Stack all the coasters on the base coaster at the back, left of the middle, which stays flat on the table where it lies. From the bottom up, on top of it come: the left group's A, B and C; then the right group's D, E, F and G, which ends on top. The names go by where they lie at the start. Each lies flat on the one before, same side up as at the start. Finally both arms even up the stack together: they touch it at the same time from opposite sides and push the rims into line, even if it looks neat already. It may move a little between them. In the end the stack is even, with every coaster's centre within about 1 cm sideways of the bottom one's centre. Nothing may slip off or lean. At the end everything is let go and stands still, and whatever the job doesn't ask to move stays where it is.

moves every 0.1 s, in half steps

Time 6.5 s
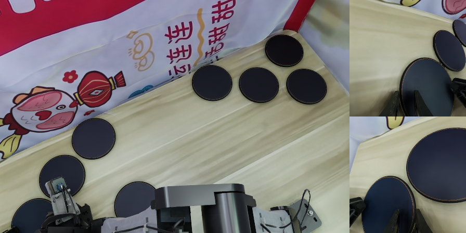C566 R431702277437565543576541550022 L410702266510566575588459524021

R479412467489486517500 L514448528510506498500
R495414476488486514500 L526442530510506496500
R509420484486486512500 L534446532509506493500
R519434491487486510500 L552456532505506489500
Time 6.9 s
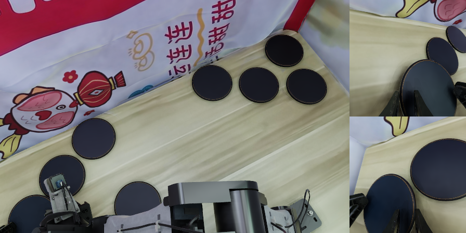C566 R433696277436564542576542550022 L411696268508564576589461523021

R524450495489486506500 L563466531504506484500
R518458492489486506500 L559476525502504484500
R513464490490484504500 L555484519502504484500
R504468484490484504500 L548490516501504483500
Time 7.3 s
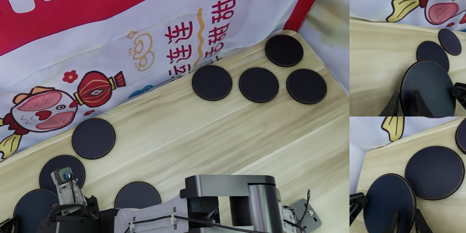C566 R436693280436565542576543549022 L414693271509564576589461522021

R499470482491484505500 L543492511502506484500
R496472479491484507500 L537494509504506486500
R497472477491484507500 L537494509504506486500
R497472477491486507500 L537494509504506486500
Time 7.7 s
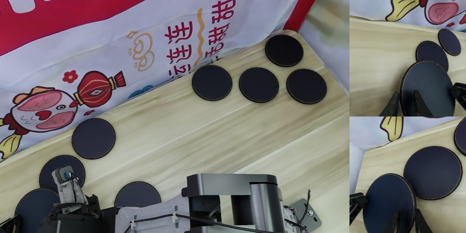C566 R437693280437565541576543549022 L415693271509565576589460523021

R496470479491486507500 L537492509504506486500
R490472478492486508500 L531494509505506489500
R490476476491486507500 L529494508505506489500
R490476476491486507500 L532496507505508489500
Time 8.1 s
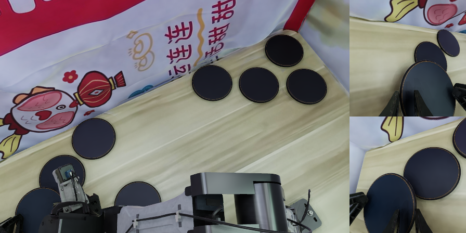C566 R437692280436565541576543550022 L415692272509564576588460523021

R490478476491486507500 L532496507505508489500
R495488487491488505500 L537504511502506486500
R501498498492490503500 L541512517499506482500
R508496516492488503500 L553510535501506483500
R514492530493488506500 L558506552502506486500
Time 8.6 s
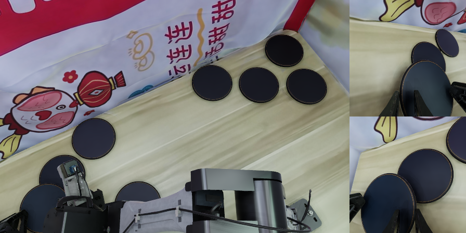C566 R440695284438566541577542549022 L418693275511564576589460522021

R523486544493486506500 L567504573501506483500
R527478555494484508500 L570508586497502481500
R531474565496482509500 L571498605497500481500
R533472572496480509500 L568484622500498485500
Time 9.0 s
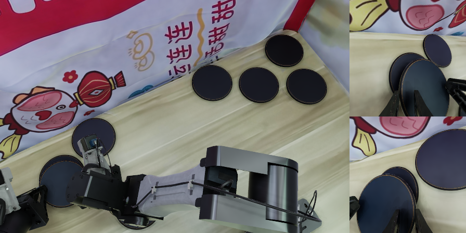C566 R449696300440567544579541546022 L427693290514564576589459518021

R527470570497476512500 L565476629503498488500
R524470562497474512500 L564474626505496489500
R521482543496472509500 L560482610503496488500
R516490530494470508500 L558486600502496490500
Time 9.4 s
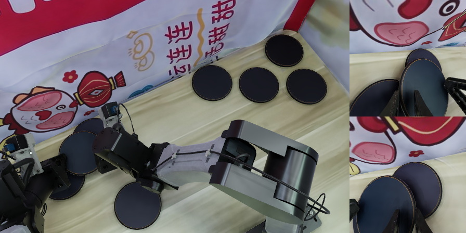C566 R457695318440566545579541545022 L436693307515564576589458519021

R507506514491470507500 L548486587504498491500
R504520502490472504500 L543486579507498494500
R494522484490472504500 L535486562507500494500
R489526474488472502500 L531488550507502494500
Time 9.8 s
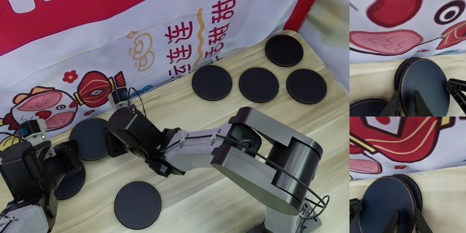C566 R461696326439565545578541547022 L440695315513564575587457522021

R485524463488474502500 L526482541509504495500
R480516459490476504500 L524474536510506498500
R479512457490476504500 L522470535510506498500
R481514457490478504500 L523470533510508498500
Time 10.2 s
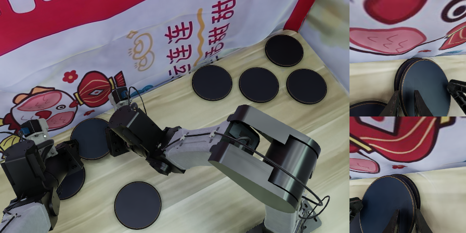C566 R461697326438565544578541548022 L440696316512565575587457524021

R481514457488478504500 L525470534510508496500
R484514456488478504500 L526470532510508496500
R484514456488478504500 L526470532510510496500
R484514456488478504500 L526470532510510498500
R463498465490476509500 L522474540512510496500
R444484474491474516500 L520478545514510497500
R455504468490474513500 L526500530510510496500
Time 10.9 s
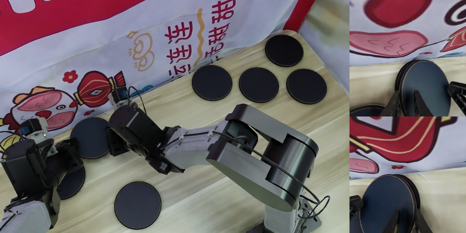C566 R461698327438565544577541548022 L439697317511564576587457523021

R466522458487474510500 L534518512505510493500
R471526451486474507500 L539522505501512492500
R474528448487472505500 L541524500499512491500
R486526462490480502500 L523518501498506495500
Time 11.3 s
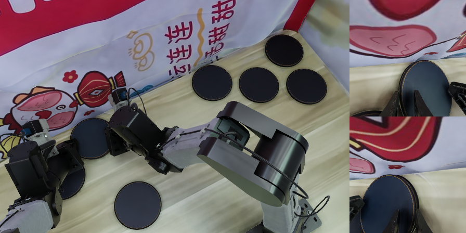C566 R460701327437565543577542548022 L438700318510564577587458524021

R499526476492488499500 L506514500498500499500
R514528488493494495500 L487510499498494504500
R526530500497500492500 L469510496497486507500
R531514504498500495500 L460500496500486506500
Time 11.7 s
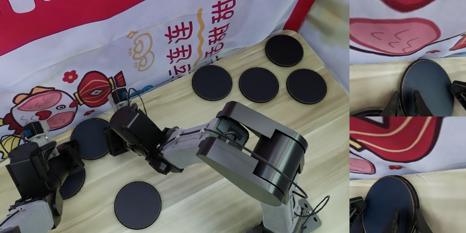C566 R460701327437564543577542549022 L438701317509564576587458525021

R530496506501500498500 L455490494501486507500
R538486496502500496500 L455472483503488508500
R543476485 L459452474503490508500
R527468461500504496500 L455440457505496509500
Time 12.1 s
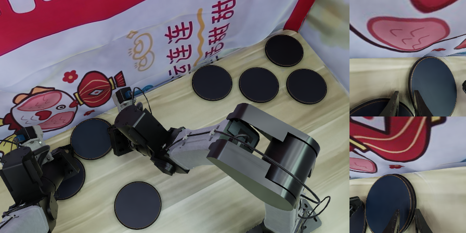C566 R463697327437564544576542549022 L435699313508565575586458528021

R513470443499506493500 L444436448506502511500
R478484422499512493500 L433462433501510509500
R453494411497518497500 L430482428499520508500
R441502423498524499500 L439494438501524507500
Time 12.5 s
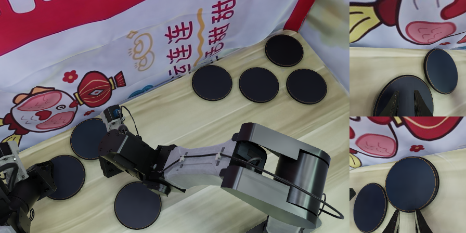C566 R457694312438566543577540549022 L426696300511568572586456527021

R437504443499528502500 L447494450506528507500
R455524462499526497500 L463498469510526508500
R466534473499524497500 L467502486510524508500
R483534489499520497500 L474504500509518510500
